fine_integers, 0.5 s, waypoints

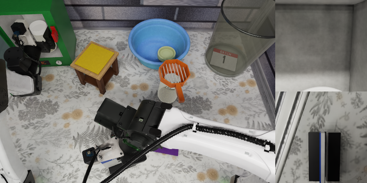R 114 36 125, -12 28 -95, 94 35 -2, 4. L 575 366 176, 98 -5 20, -5 -100 0, 83. Camera -3 -2 709, 49 -2 -87, 0 -100 2
11420,3585,12458,-16382,-23511,-2398,374,57459,36570,17625,19614,-533,24083,8257

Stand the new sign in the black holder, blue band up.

11428,3883,11187,-16367,-23484,-2564,0,57430,36563,17759,19549,-552,24136,8106
